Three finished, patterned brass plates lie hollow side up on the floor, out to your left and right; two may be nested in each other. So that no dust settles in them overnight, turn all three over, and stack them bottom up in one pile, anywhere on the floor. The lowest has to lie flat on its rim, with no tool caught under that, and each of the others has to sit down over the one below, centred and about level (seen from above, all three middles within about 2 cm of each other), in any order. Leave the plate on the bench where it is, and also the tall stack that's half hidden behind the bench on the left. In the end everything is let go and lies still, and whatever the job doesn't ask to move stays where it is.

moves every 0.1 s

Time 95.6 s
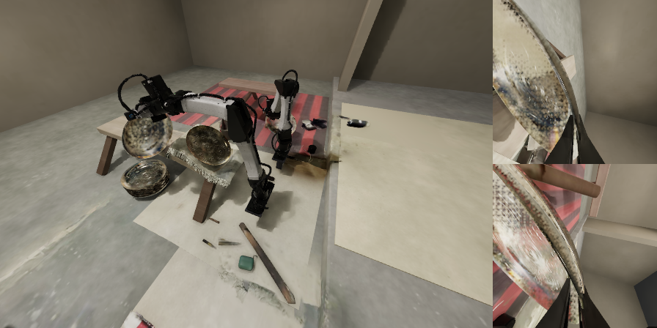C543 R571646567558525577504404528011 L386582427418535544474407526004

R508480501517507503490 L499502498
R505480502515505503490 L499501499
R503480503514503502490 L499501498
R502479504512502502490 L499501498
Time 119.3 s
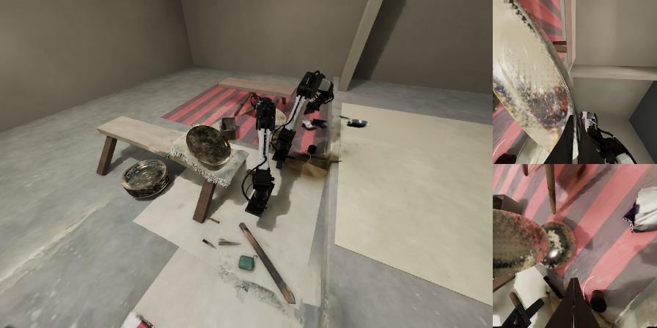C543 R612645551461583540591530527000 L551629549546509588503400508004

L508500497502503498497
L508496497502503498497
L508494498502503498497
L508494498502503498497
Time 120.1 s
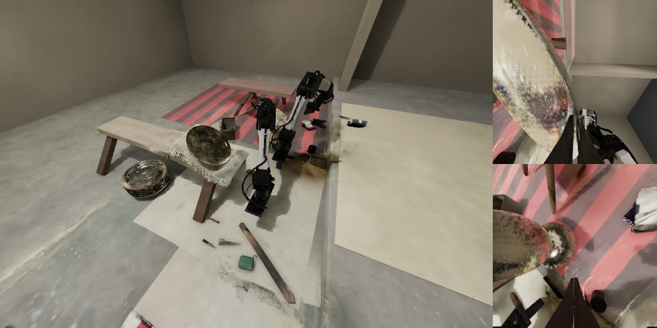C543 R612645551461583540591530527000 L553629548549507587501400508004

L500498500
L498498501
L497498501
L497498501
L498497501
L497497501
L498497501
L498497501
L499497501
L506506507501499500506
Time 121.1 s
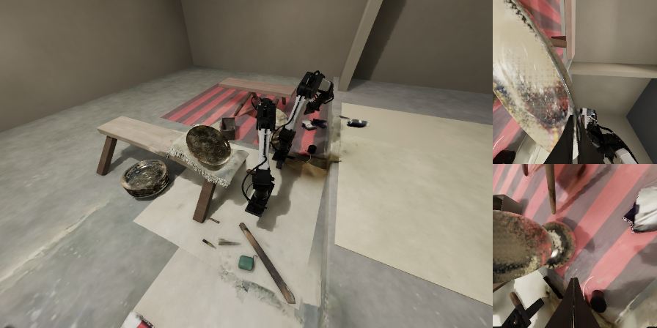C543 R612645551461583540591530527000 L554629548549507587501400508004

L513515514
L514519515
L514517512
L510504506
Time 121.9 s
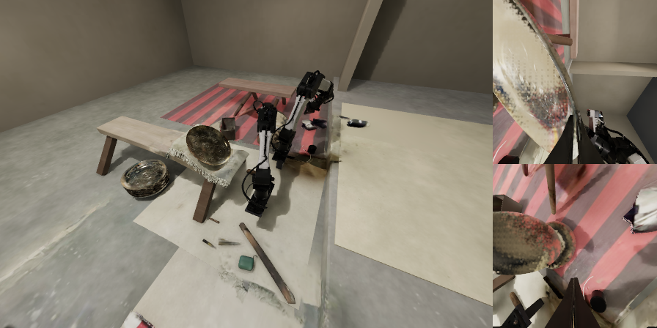C543 R612645551461583540592530527000 L557637551550506586501400506004

L490507483498498502500
L486511478495498503500
L485515474491499503500
L482520472488499503500
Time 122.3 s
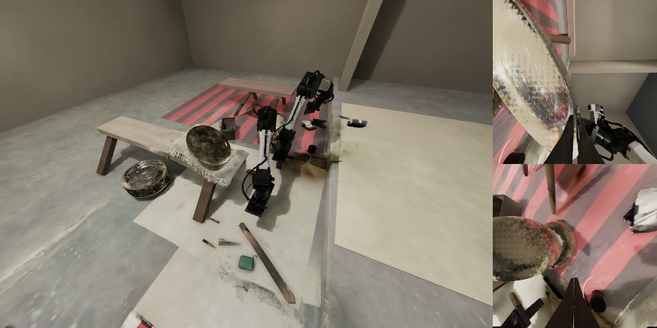C543 R612645551461583541592530527000 L556639544550502587502400502004

L479526471486499504500
L477535471484499505535
L478544470482499505535
L479552469477499508539
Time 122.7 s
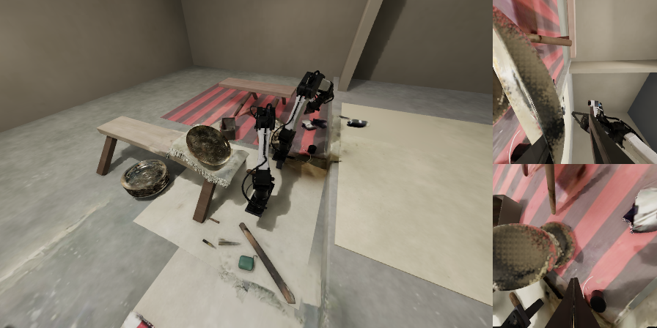C543 R612645551461583541592530527000 L550640537549504587504400502043

L481561468472500510519
L483566466468500512529
L485570463464501514520
L485574462462501515528
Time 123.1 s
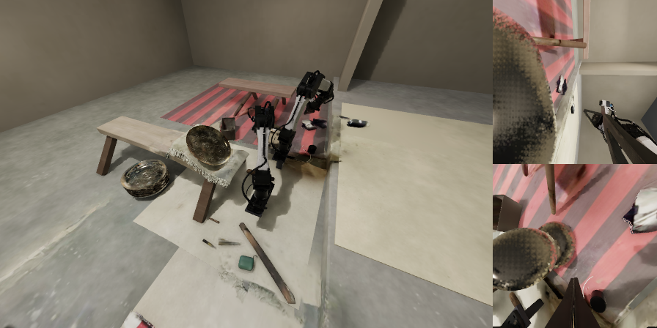C543 R612645551461583541592530527000 L546648532547519586513402515080

L489565467467501511518
L489567466466500511509
L490570465465500512500
L489573464463500513500
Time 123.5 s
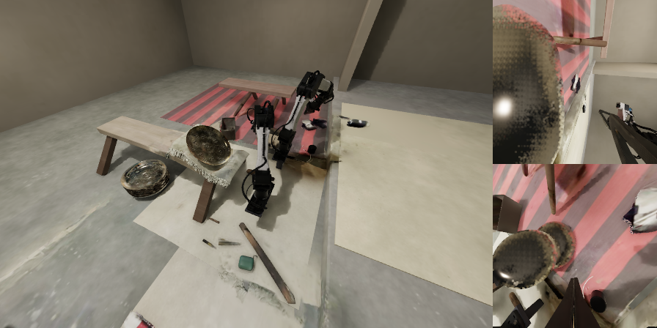C543 R612645551461583541592530527000 L544658528545536582521407530094

L491562467467500511500
L490558469470499510500
L490554472473499510500
L490555472474499510500
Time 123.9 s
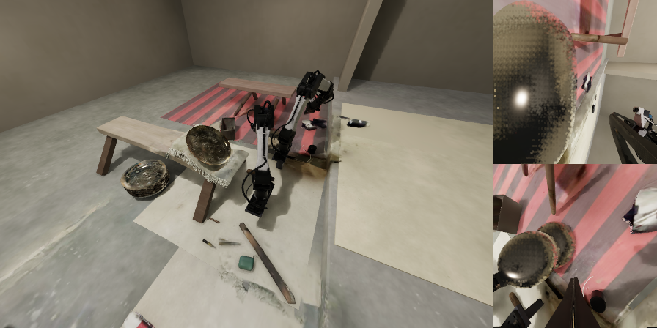C543 R612645551461583541592530527000 L543664525543547577526412540094

L491557472474499509500
L492556471475499508500
L492559470475499507500
L492561470475499506500
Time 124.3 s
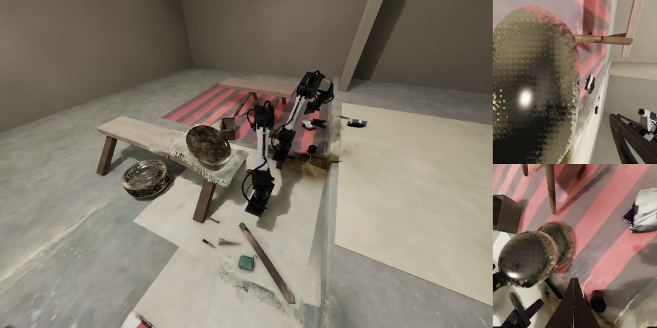C543 R612645551461583541592530527000 L542665525541551576529414542094

L493562470475499506500
L493562469475499506500
L494560469476499505500
L494558469477499505500
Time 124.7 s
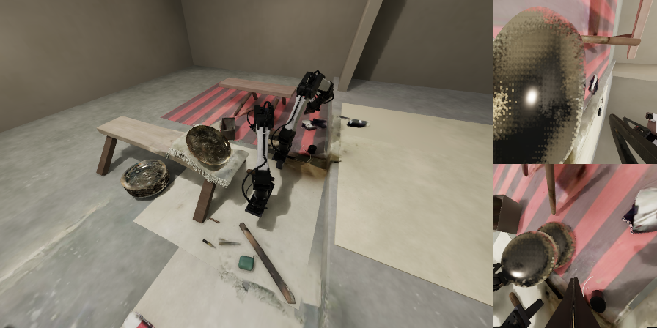C543 R612645551461583541592530527000 L542669525540554575530416545094

L495555470477500504500
L495553470478500504500
L496552470478500504500
L496550471478500504500
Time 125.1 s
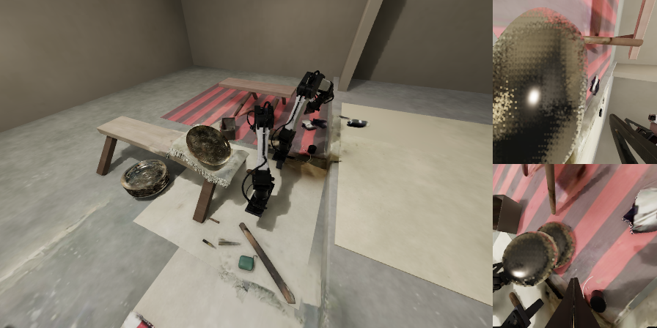C543 R612645551461583541592530527000 L541670525539554574530416546094

L496550471478500504500
L496550471478500504500
L496547471479500503500
L497538473481500502500
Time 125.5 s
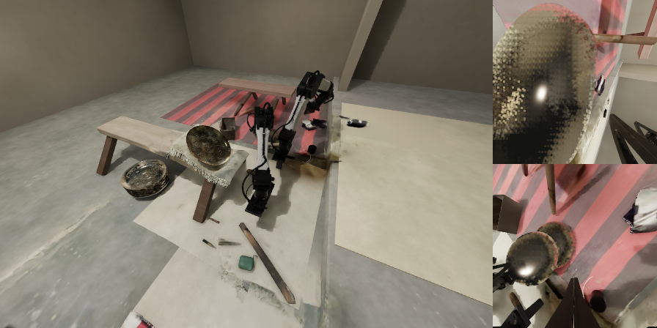C543 R612645551461583541592530527000 L541676522538559571532419550094

L498528477484500502500
L498522479486500501500
L499519481487499500500
L499516484489499500500
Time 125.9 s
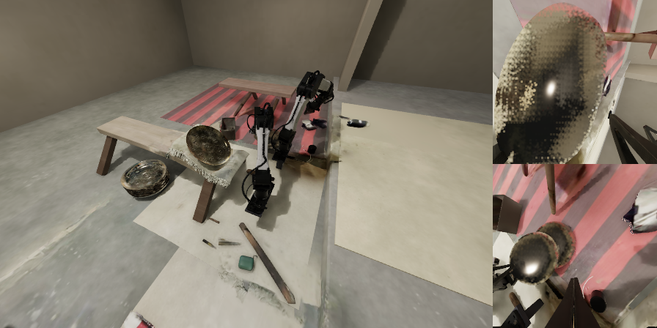C543 R612645551461583541592530527000 L540680520537564567533423555094

L500513486491499499500
L500509489493500499500
L501506492495500499500
L501503495497500499500
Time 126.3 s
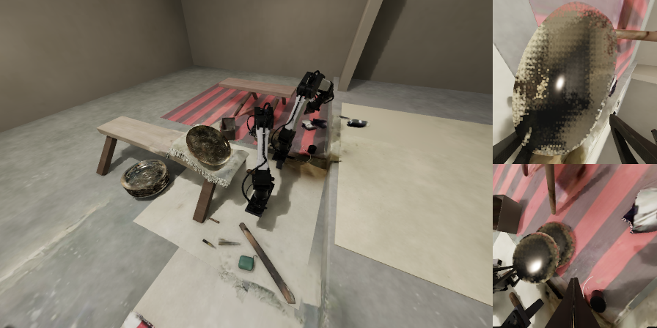C543 R612645551461583541592530527000 L540682517536569563534427560094

L501501498
hold
L501498500
L501498500
L501498500
L501498500
L501498500
L501498500
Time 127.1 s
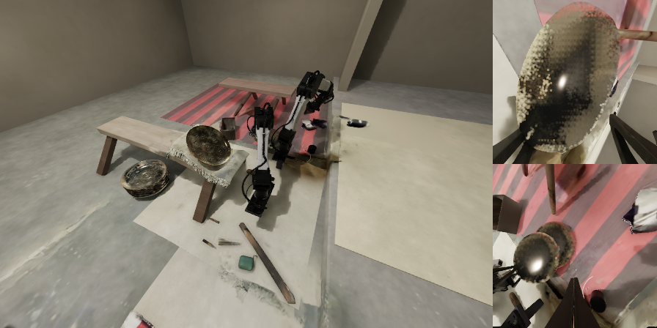C543 R612645551461583541592530527000 L540683517536569562533428561094

L501498500
L501498501
L501497501
L501497502
L501497502
L499500500
L498503498
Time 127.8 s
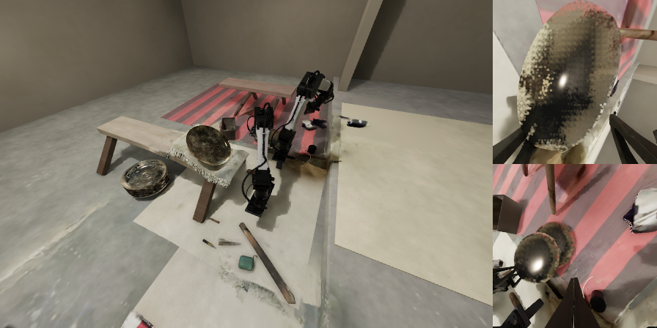C543 R612645551461583541592530527000 L540683516537569562533428561094

L497509496
L496513496
L495514498
L495516500
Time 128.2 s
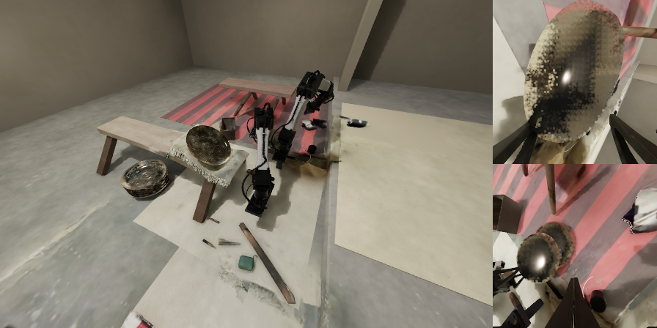C543 R612645551461583541592530527000 L540685514538569562533428561094

L497517505
L499518510
L502516521
L505510533
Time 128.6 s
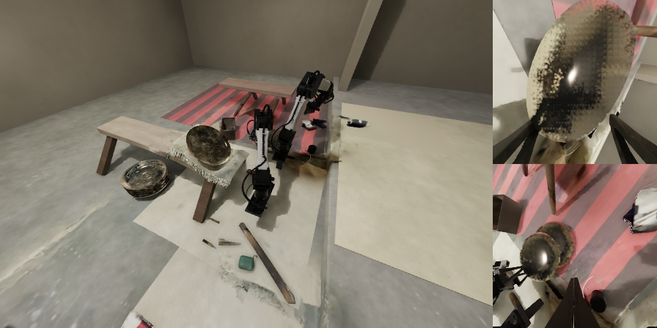C543 R612645551461583541592530527000 L540690516538570561533428562094

L508504539
L508500537
L507502527
L508506520
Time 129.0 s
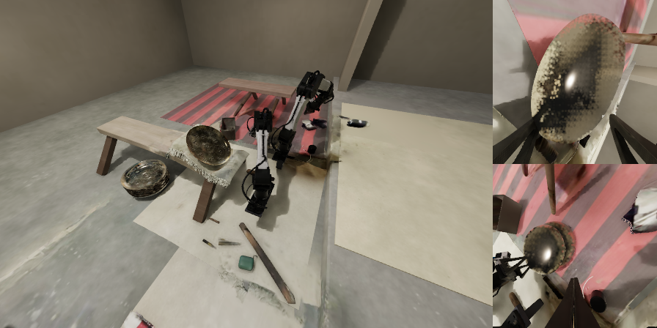C543 R612645551461583541592530527000 L541688527538566565532425558094

L509510514497499501500
L509512510497499502500
L509509509497499502500
L508505510
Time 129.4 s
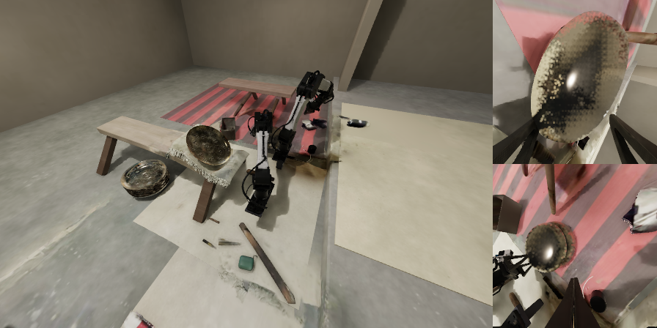C543 R612645551461583541592530527000 L543690529538568563531426560094

L507503512
L506502511
L505502509
L505503508
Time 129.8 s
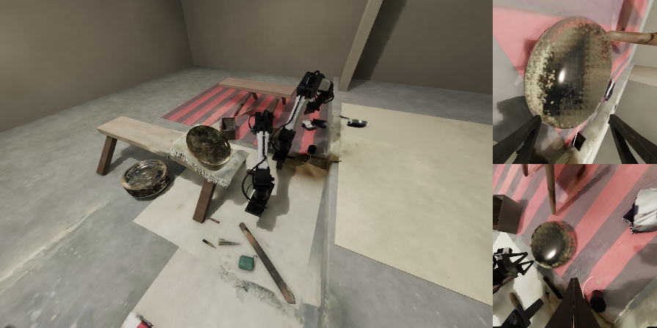C543 R612645551461583541592530527000 L544686533539566565531425558094

L503510503498499503500
L502517498496499503500
L500521495495498503500
L500521495495498503500
L500521495494498503500
L500521495495499503500
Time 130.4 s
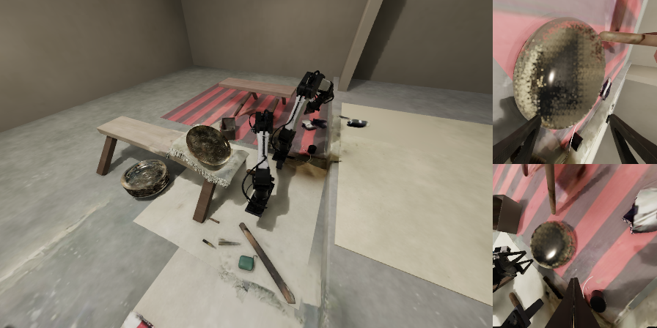C543 R612645551461583541592530527000 L545684535539564566531423556094

L500520495495499503500
L499520494494499503500
L497515495495499503500
L497508497497499502500
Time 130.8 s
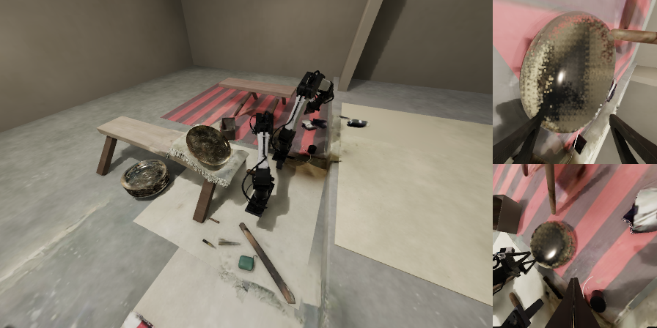C543 R612645551461583541592530527000 L545689533538568563532427560094

L498502499
hold
hold
hold
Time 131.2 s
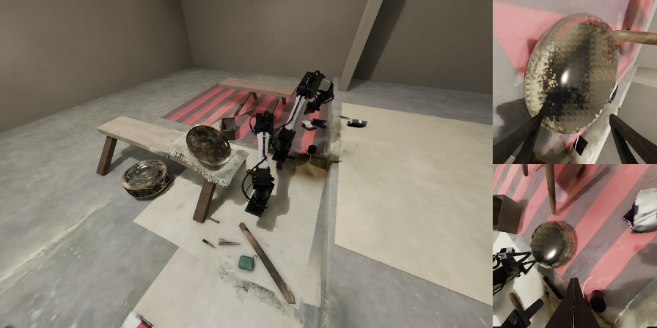C543 R612645551461583541592530527000 L545690533537569563532427561094

hold
R500501499500500500540 L498499497
R500501500500500500540 L496499493499501501500
R500501500500500500540 L493499486497501502500
R500501500500500500540 L489498480495500503500
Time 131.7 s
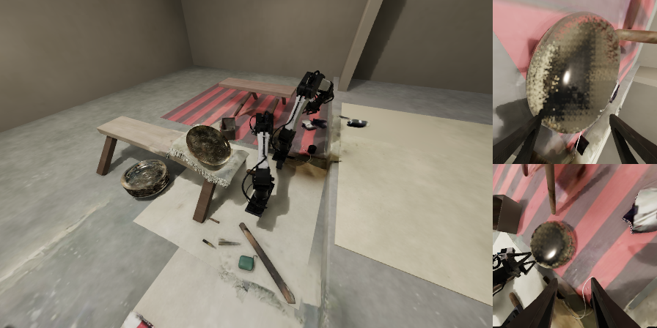C543 R612645551461583541592530527057 L545692531537570561533429562094

R500500500500500500540 L486486475493500504500
R500501499500500500528 L485467477494500504500
R500500500500500500512 L484442483497500504500
L482432484498500504500
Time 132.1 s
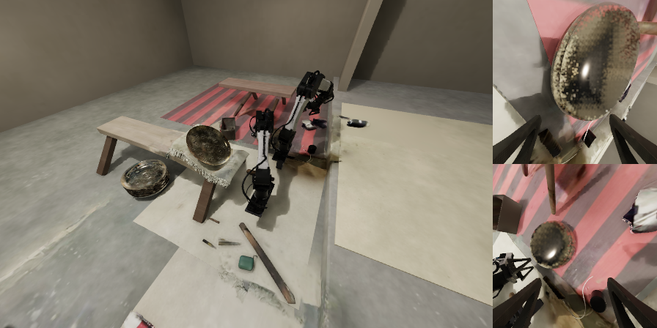C543 R612645551461583541592530527093 L543689524535577554536436568094

L482441485498500504500
L482449480496499504500
L483459475494499504500
L484463473493499504500
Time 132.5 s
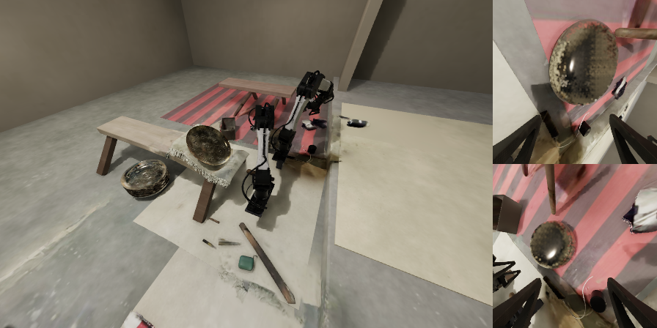C543 R612645551461583541592530527093 L541676521532579551539439569094

L486468480496499503500
L486469483497499502500
L487471484498499502500
L487470484
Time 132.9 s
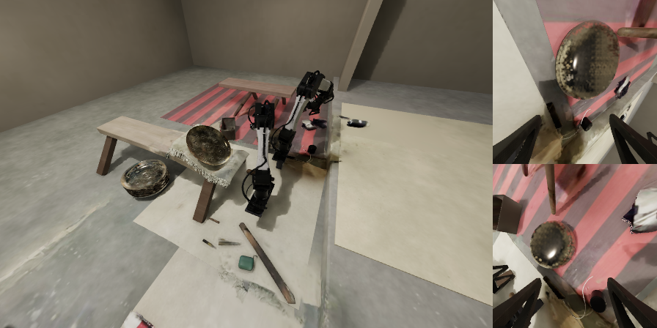C543 R612645551461583541592530527093 L539671517531582548540443572094

L488469487499499502500
L489470488
L489472489
L489471491500499501500
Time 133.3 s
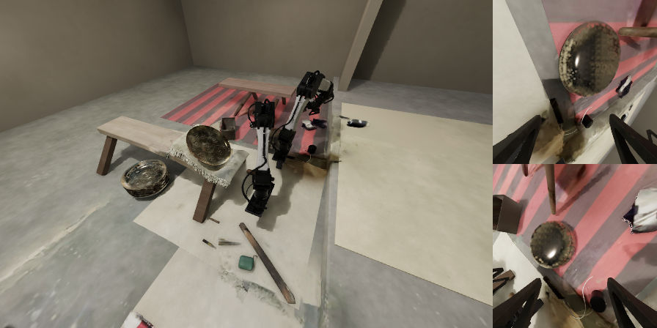C543 R612645551461583541592530527093 L539669515530584545541446573094

L489470491
L489469492
L490469495
L490471497503499501500
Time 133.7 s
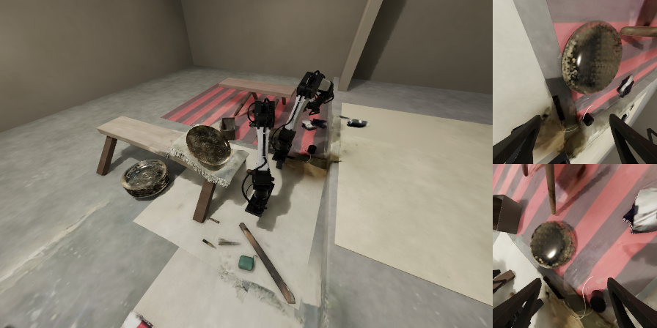C543 R612645551461583541592530527093 L538667513530585544541447574094

L491474498503499501500
L491475498503499500500
L492475500504499500500
L492474501504498500500
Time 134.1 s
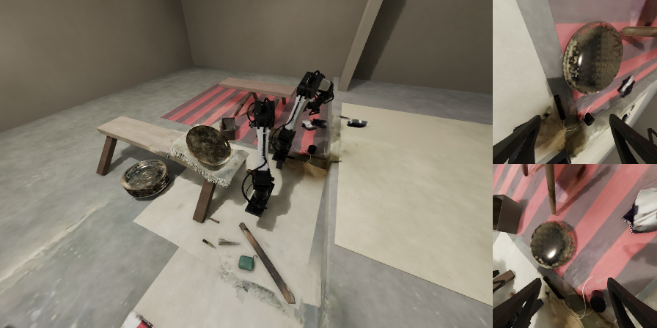C543 R612645551461583541592530527093 L537666513529585544541448575094

L493476501504499500500
L496483500
L499494499
L501503498
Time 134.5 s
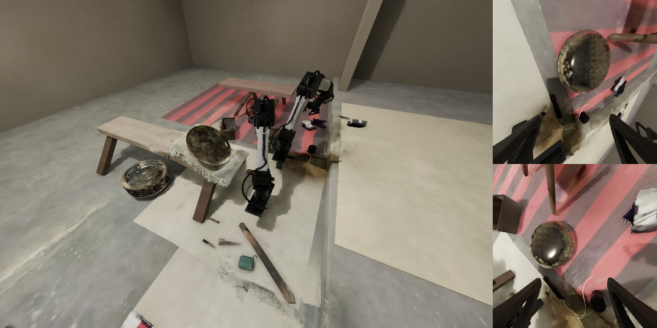C543 R612645551461583541592530527093 L535659513529583548541444573094

L501507497
L501506498
L501506498
L501506498
L501506498
L501506498
L501505498
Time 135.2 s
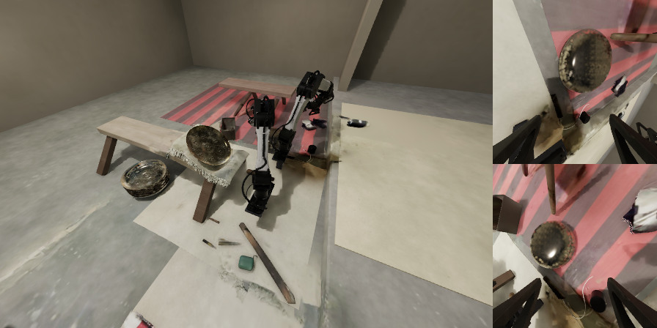C543 R612645551461583541592530527093 L535659513529584547541445573094

L501504499
L501503500
L501502501
L501502501
L501502501
L501502501
L500502501
hold
hold
L501502501
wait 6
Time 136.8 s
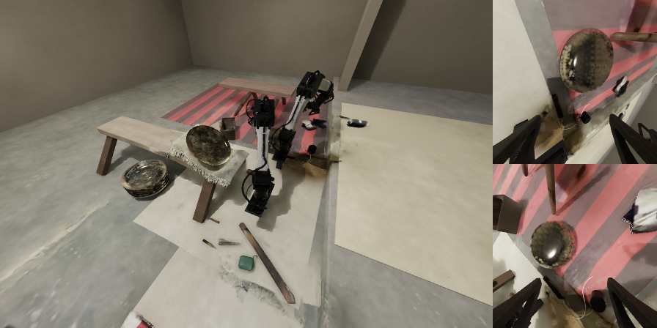C543 R612645551461583541592530527093 L535660513529584546541446573094

hold
hold
L500498501
L500498501
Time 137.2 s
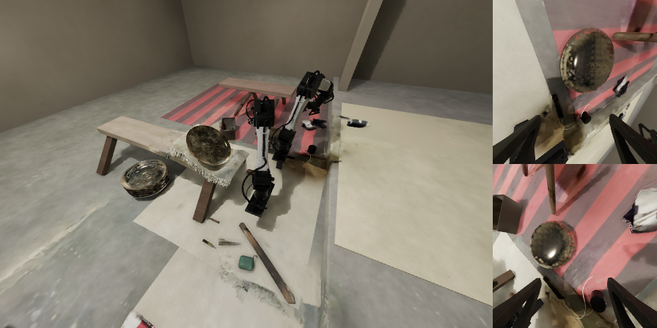C543 R612645551461583541592530527093 L535661512529584546541446574094

L500498501
L500498501
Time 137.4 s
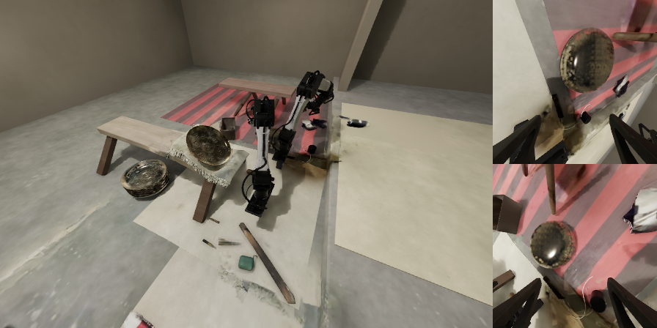C543 R612645551461583541592530527093 L535661512529584546541446574094

done
